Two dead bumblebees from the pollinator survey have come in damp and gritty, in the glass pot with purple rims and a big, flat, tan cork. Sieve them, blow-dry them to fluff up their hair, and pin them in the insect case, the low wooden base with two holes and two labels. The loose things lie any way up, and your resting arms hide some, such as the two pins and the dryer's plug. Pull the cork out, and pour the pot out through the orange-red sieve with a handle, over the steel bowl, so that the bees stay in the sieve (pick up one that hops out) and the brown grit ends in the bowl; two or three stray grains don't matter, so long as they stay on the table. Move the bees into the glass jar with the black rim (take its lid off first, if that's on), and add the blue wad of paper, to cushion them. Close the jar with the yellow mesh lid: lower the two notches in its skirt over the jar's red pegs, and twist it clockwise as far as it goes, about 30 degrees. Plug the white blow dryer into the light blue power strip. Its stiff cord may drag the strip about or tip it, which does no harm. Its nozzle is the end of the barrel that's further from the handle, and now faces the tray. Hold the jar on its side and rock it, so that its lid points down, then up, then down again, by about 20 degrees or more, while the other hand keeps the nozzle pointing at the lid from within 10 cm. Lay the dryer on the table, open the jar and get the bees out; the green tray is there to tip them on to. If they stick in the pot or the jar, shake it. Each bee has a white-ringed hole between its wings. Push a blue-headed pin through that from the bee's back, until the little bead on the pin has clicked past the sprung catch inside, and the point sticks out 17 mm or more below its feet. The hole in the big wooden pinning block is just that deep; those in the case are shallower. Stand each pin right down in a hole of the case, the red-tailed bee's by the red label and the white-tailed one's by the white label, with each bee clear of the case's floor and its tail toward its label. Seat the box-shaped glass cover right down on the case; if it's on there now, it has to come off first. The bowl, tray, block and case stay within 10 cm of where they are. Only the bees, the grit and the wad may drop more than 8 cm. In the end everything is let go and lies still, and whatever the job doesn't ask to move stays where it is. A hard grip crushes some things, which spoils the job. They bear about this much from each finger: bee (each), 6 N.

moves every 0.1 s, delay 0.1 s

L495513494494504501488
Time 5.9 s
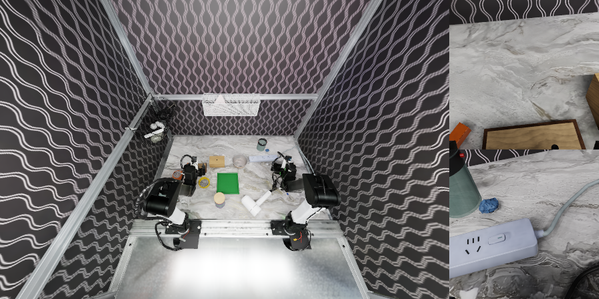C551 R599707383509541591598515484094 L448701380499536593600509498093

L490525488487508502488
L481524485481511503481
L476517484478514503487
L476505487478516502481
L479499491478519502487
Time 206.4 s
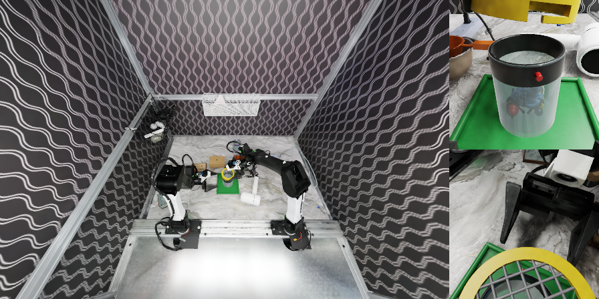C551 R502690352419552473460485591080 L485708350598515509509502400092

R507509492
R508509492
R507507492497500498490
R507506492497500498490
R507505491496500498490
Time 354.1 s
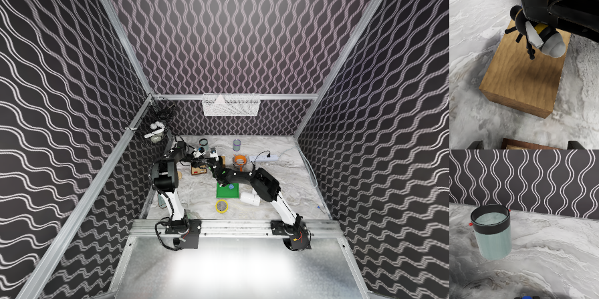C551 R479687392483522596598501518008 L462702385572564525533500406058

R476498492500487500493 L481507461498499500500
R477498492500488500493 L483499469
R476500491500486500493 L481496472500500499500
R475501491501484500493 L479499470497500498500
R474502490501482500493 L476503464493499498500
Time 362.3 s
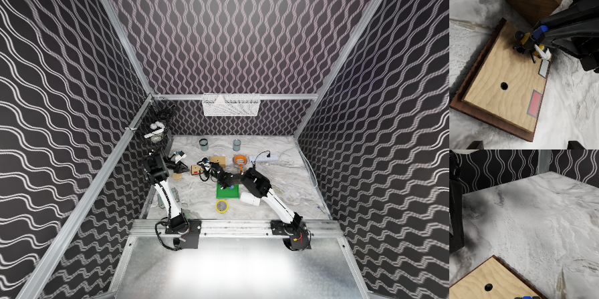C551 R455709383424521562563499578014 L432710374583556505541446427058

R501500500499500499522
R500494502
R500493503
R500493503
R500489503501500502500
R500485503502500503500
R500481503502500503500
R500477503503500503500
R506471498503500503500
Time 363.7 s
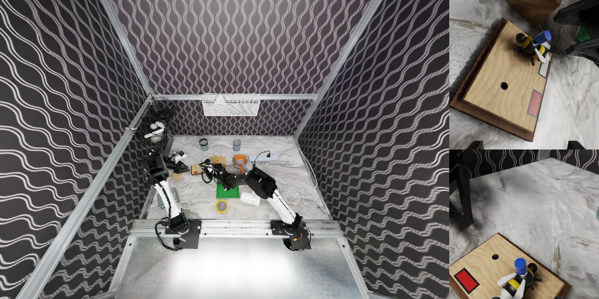C551 R462706377425527561563499578036 L432710374583556505541446427058

R498471502505500507500
R498477502505500506500
R498478502505500506500
R498478502505500506500
R498479502504500506500
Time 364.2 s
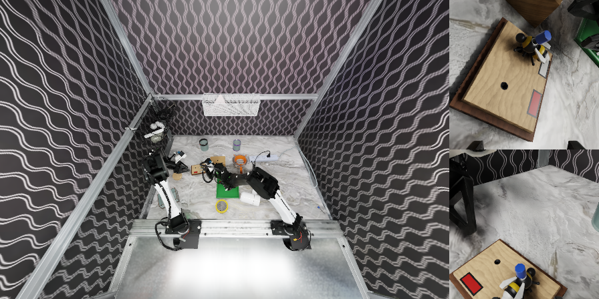C551 R462704377425525561563499578036 L432710374583556505541446427058

R498481502503500505500
R499486502502500503500
R499491501
R500497501
hold
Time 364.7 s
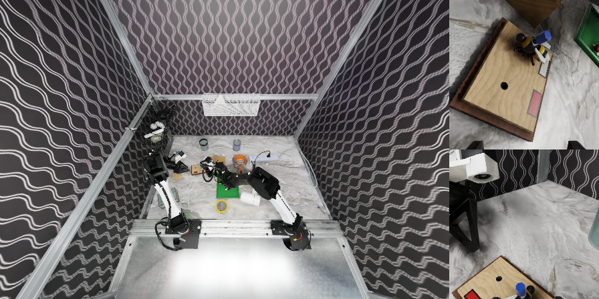C551 R461698378424520562563500578036 L432710374583556505541446427058

R500502501
R500502501
R500502501
hold
hold
R500502500
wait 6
R514499498498503499500 L505498491502498503500
R529497497496505499500 L510496481503497505500
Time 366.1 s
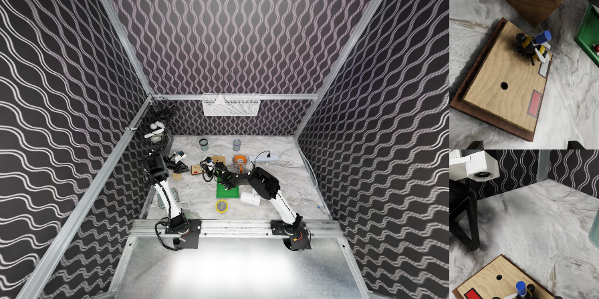C551 R461699378424520562563500578036 L432711373583556505541446427058

R543497494495507498500 L515492473504495507500
R536495497496507499500 L509487484506496508500
R537495499496508499500 L512487485508495509500
R539499497495509498500 L518489482508494510500
R545504492493510496500 L525490472507493510500
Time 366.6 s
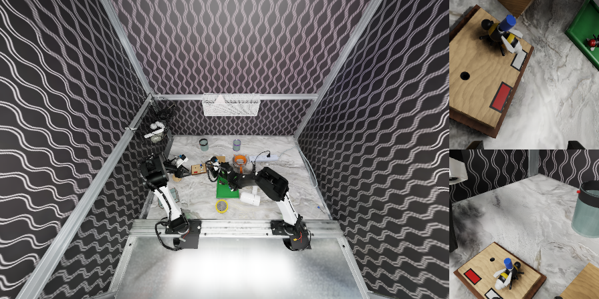C551 R473695374427524564566503575036 L437709363579561510548450428058

R538502495494509496500 L518488482507494509500
R538501496494509497500 L518490487508494509500
R541503495493509496500 L522494486507493509500
R548507493492510495500 L529495478506492509500
R540507495493509495500 L523493486506493507500
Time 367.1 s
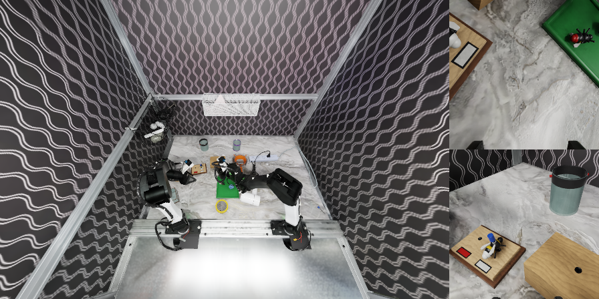C551 R487692371433530568572505569036 L448705351572568517556459428058

R539506494494509496500 L522493492508492507500
R541508492493509495500 L525496493507490507500
R547510490492510494500 L532498487506490508500
R540508493493509495500 L525495494506491507500
R540506494493509495500 L524496502507488507500
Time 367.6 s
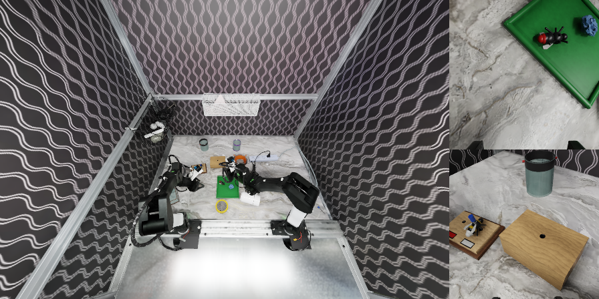C551 R501690367440537571578508562036 L462703341564573523561469427058

R542509492492509494500 L526499504507486508500
R548511489491510493500 L534500501508486509500
R541511491492509494500 L525497506508486507500
R540512490492508494500 L523498516509483506500
R542514489491508493500 L525501521510482507500
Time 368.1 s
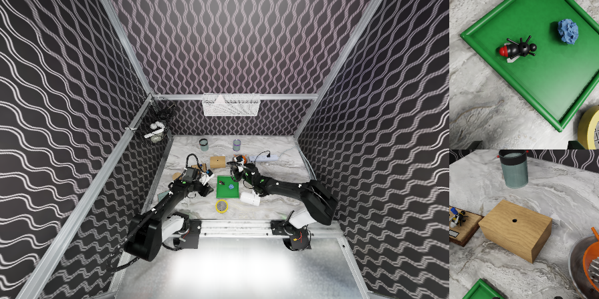C551 R515685364447542574583510554036 L476704337553579530568481429058

R548514487490509492500 L535502521511483508500
R540513489492508493500 L527500522511484506500
R541512489491508493500 L512494525511484502500
R544516487490509492500 L503485527512486497500
R550515485488510492500 L502481524511490495500
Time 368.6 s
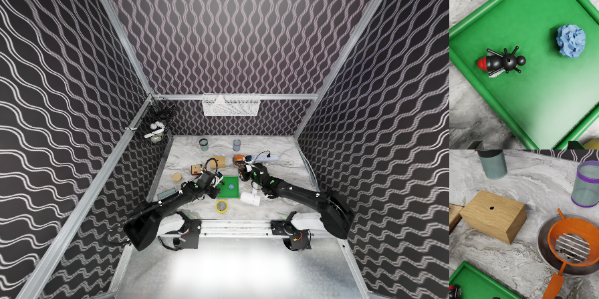C551 R528682361454547575588510547036 L485709336541584535574492434058

R538515487490507493500 L504483519509493495500
R537515487490507493500 L505484517509495495500
R539517485488507492500 L506484516509496495500
R546514483488508492500 L506485514508498495500
R549509482488509493500 L504487510506499496500
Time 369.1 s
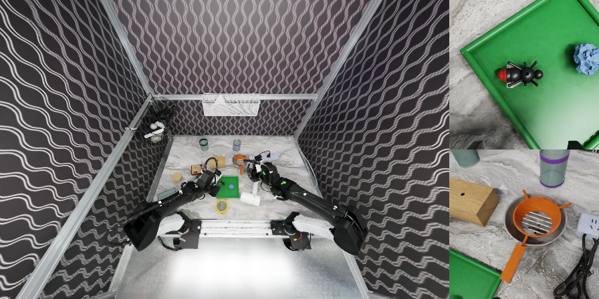C551 R543680357464554576592510537036 L485708340539582542579494438058

R547507482488508493500 L503491506504500498500
R545507482487507492500 L502495503
R544503483487507493500
R543501483488506493500
R542501483488505493500 L500502498
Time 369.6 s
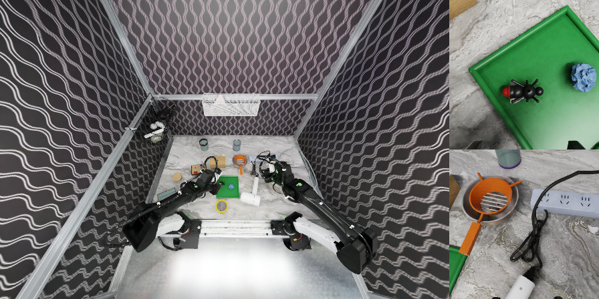C551 R562677352477563574597509523036 L486704342541579546579494439058

R541502482488505493500 L500502498
R541501482487504493500 L499502499
R539501482487504493500 L499502499
R539499484488503494500 L499502499
R538498485488503495500 L500502498
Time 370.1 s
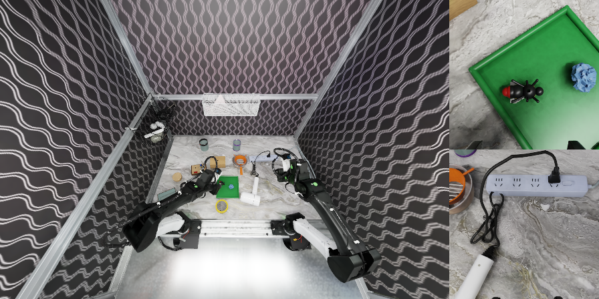C551 R580672348490571570599506509036 L486704342541579546579494439058

R536498487488502495500 L500502499
R524501490490499496500 L500502499
R519504491490498497500 L499502499
R516506492490498498500
R517504494491499498500
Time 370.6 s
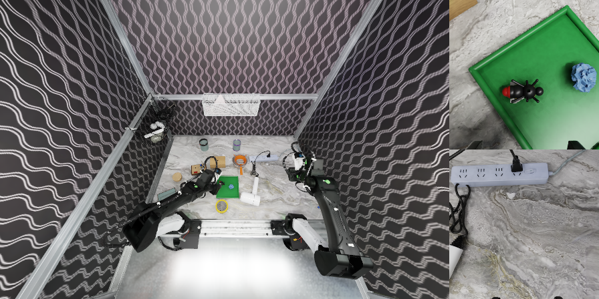C551 R594668344498576565600502501036 L486704342541579546579494439058

R514502495493499499500
R511503496494498499500
R509504496494498499500
R507504497494498500500
R507504498495499500500
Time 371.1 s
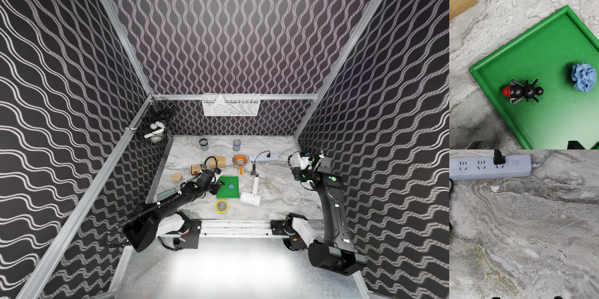C551 R600667343501579562600500498036 L486705342541579546579494439058

R507504498495499500500
R507504498495499500500
R505505499495499500500
R502505499496498501500
R500506499496498501500
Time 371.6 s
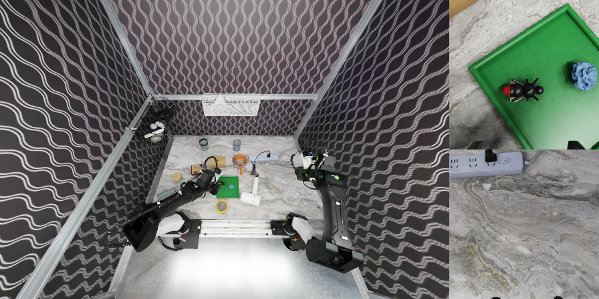C551 R603666343503580560600499497036 L486705342541579546579494439058

R500506499496498501500
R499506500496498501500
R499506500497499501500
R499505500497499501500
R500503500
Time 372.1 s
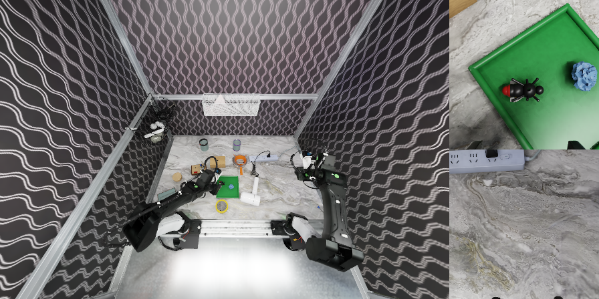C551 R603667342502581558600499498036 L486705342541579546579494439058

R500503500
hold
hold
hold
L508505511505499500500
L515509521510498500500
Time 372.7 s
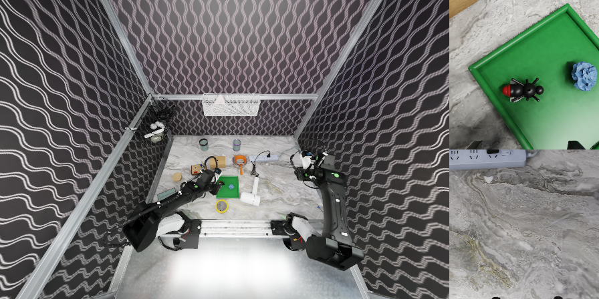C551 R603668342501582557600500499036 L486705342541579546579495439058

L514508521510498500500
L511511519509497499500
L508511517508497497500
L508516514506497497500
L506513510504498498500
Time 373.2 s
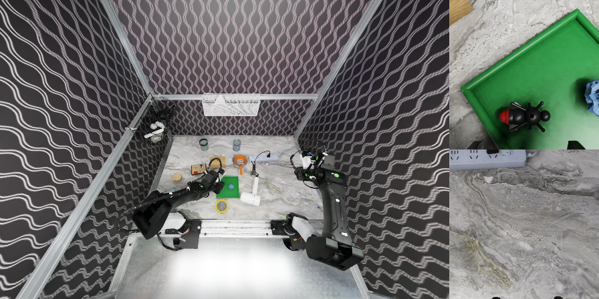C551 R603668342501582557600500499036 L490712346539578550579500439058

L506507510504498497500
L506503511505498496500
L505505509504498497500
L503505506503498498500
L502504506502498498500
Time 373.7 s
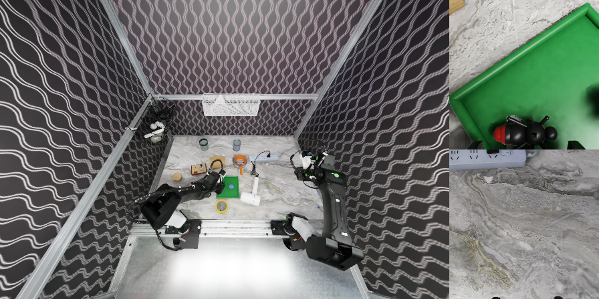C551 R603668342501582557600500499036 L492717349539576551579500439058

L503504506502498498500
L503506506502498498500
L503507506
L501507504
L499506502
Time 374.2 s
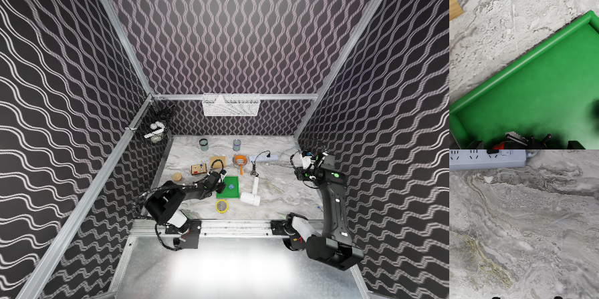C551 R603668342501582557600500499036 L494719351541574553579500439058

L497505500
L497504498
L497504498
L497504498
L496504499
L497504498
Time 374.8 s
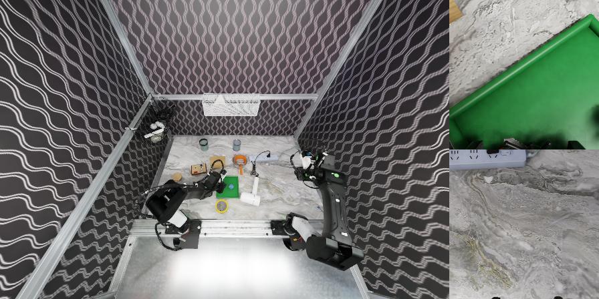C551 R603668342501582557600500499036 L494719351541574554579500439058

L497504498
L497504498
L496504498
L497504498
L497504498
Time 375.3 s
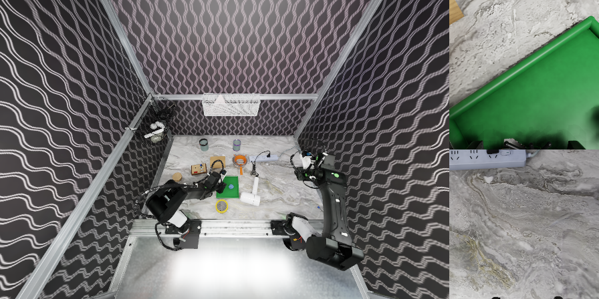C551 R603668342501582557600500499036 L494719352541573554580500440058

L498504498
L498502497
L498500497
L498500497
L498500497
L498500497
L498500497
L498500498
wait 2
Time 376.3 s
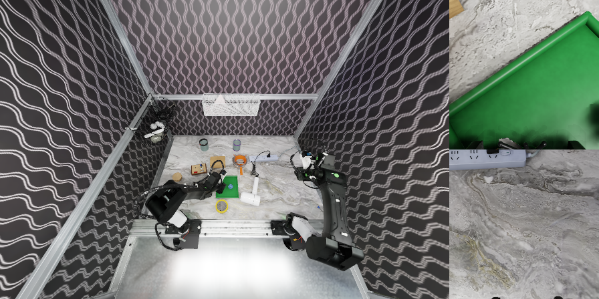C551 R603668342501582557600500499036 L494719351540574554580500440058

L501497501
L502497502
L502497502
L502496503
L502496503
L502496503
L502497503501501499485
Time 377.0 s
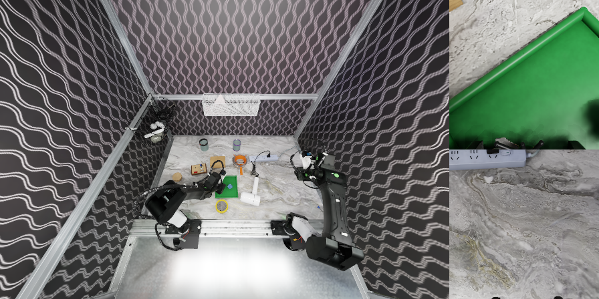C551 R603668342501582557600500499036 L493720350539575553580500440058

L502497503501501499485
L503497502501501499492
L504497502
L504497502
L504497502
L501495499
L499493496
L496484491
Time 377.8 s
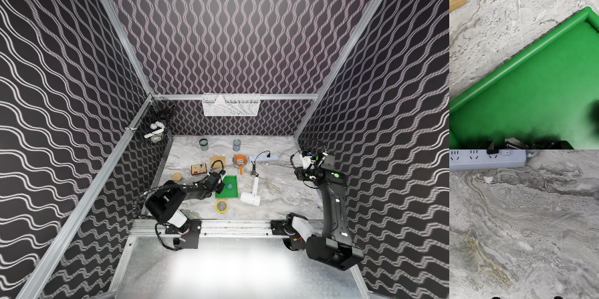C551 R603668342501582557600499499036 L492720350538576553581500441045

L494475487
L495465489
L497462491
L499475495
L500486497
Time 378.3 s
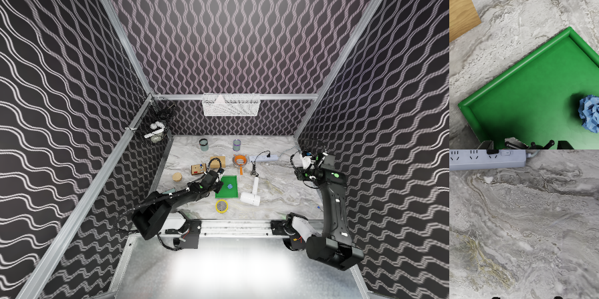C551 R603668342501582557600499499036 L491708348540574554580500441045

L499499496
L499501497
L502498500
L503496501
L503495502
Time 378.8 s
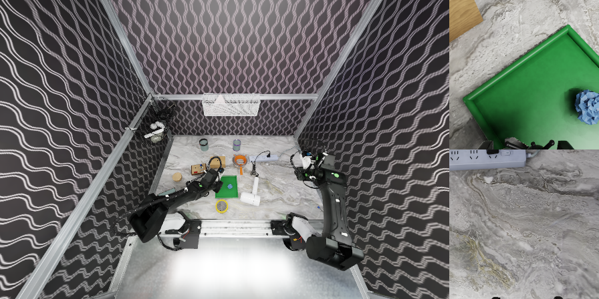C551 R603668342501582557600499499036 L490707347538576552580500441045

L503496502
L503496502
L503496502
L502496502
L501496502
L501497502
hold
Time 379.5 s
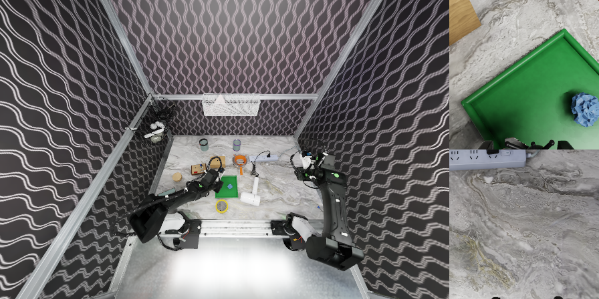C551 R603668342501582557600499499036 L491706347539575553580500440045

hold
hold
L494494513500493500500
L488489526500486500500
L489490525500486500500
L485495530498483502500
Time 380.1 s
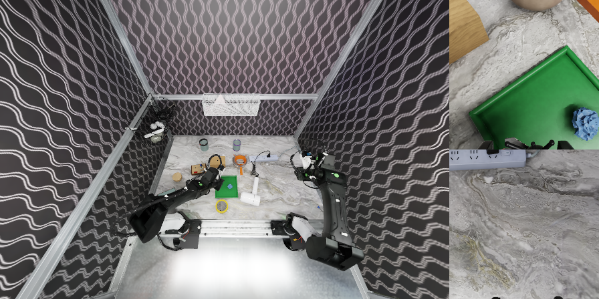C551 R603668342501582557600499499036 L491701352539572557583499444045

L484500531496481503500
L485502528496482503500
L484503532496481503500
L482505534496480503500
L482507532496481503500
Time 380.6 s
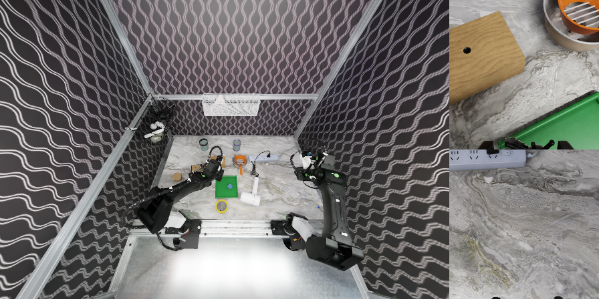C551 R603668342501582557600499499036 L490697366527572564593498462045

L481509534496480503500
L480511535496479503500
L482512530496481503500
L482515528496480503500
L484517524496481503500
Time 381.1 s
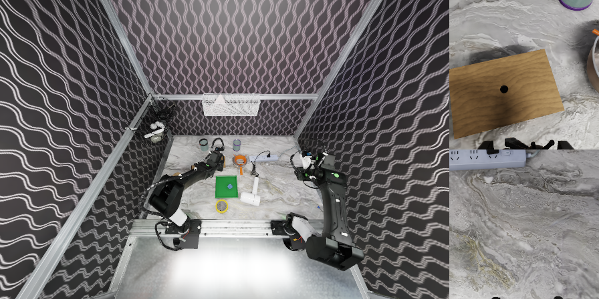C551 R603668342501582557600499499036 L487696379515572568598498480045

L485517524496481503500
L485521518496483503500
L485523512496486503500
L486524507496489504500
L487523504497491504500
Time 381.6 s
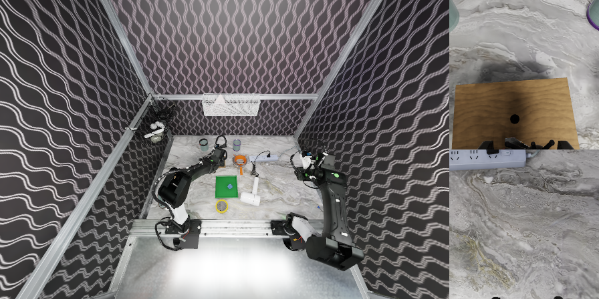C551 R603668342501582557600499499036 L487700387505573568600497496045

L488521502498493504500
L490519501499495503500
L491518500498496503500
L490521498497496503500
L489525496496496504500
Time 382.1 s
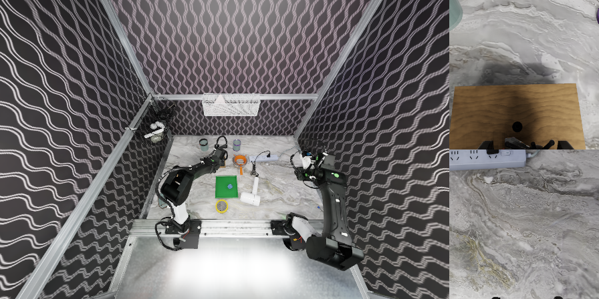C551 R603668342501582557600499499036 L486702389503572569600497499045

L488525495496496504500
L488523495496497504500
L488522494496497504500
L488520495496497504500
L488521494496497505500
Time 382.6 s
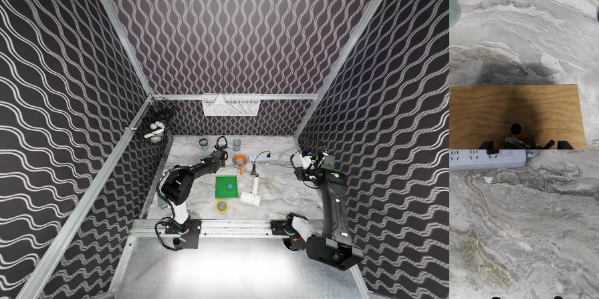C551 R603668342501582557600499499036 L487703389503572569600496500045

L488521494496497505500
L489518495496497504500
L492511497497498503500
L495503499
L498500499
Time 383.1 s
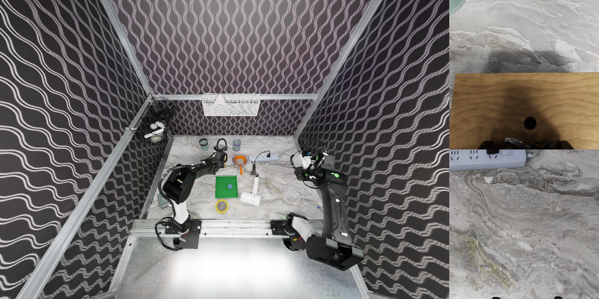C551 R603668342501582557600499499036 L484708388499574567600500502045

hold
hold
hold
hold
hold
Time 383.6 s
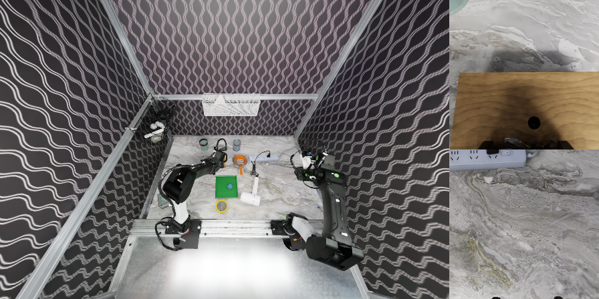C551 R603668342501582557600499499036 L483708388498575567600501502045

L500500500500500500514
L500499500500500500514
L500500499500500500508
L501500500
hold
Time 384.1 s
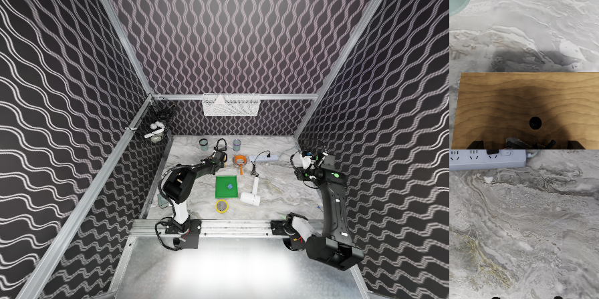C551 R603668342501582557600499499036 L483708388498575567600501503058

hold
L501490493
L501480486
L503470485504501500500
L506461489509501499500
L507466491517500499500
L506476490522499500500
L503488486526499500500
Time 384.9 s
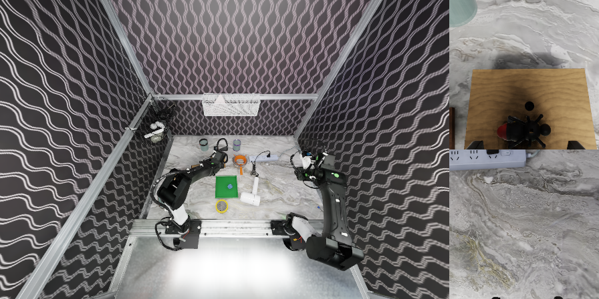C551 R603668342501582557600499499036 L484701383498570571600501502058

L503488486531499499500
L503483489534499498500
L505475494535499496500
L506468501531498494500
L506471503527498494500
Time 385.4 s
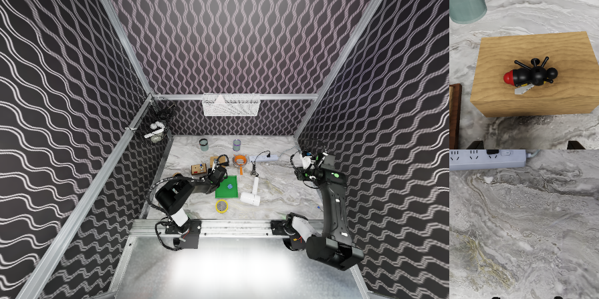C551 R603668342501582557600499499036 L483707373496551586600506501058

L505479502522498495500
L503488498518499497500
L502491497515499498500
L503489498514500497500
L503489497514500497500
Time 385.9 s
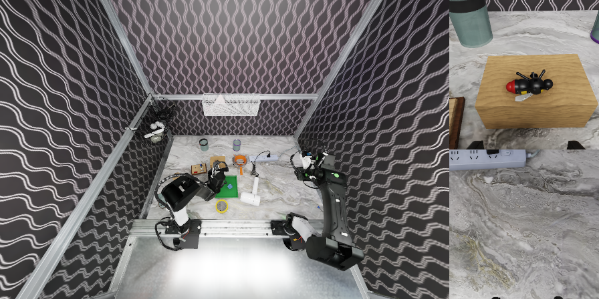C551 R603668342501582557600499499036 L483705372496532595600503503058

L503491496513500497500
L503491497511500498500
L503489499508500498500
L503487500507500497500
L502489500505501498500
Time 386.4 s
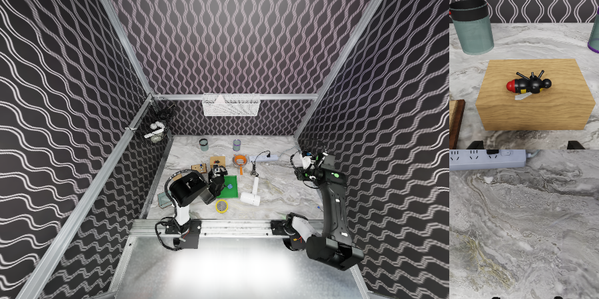C551 R603668342501582557600499499036 L483706371496525597600502504058

L502492499504501499500
L502494499503501499500
L502495499
L502497499
hold
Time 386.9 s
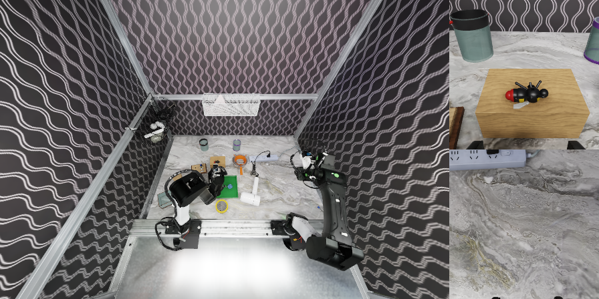C551 R603668342501582557600499499036 L484703371497521598600500503058

hold
hold
hold
L500504514
L501506525
L503506529
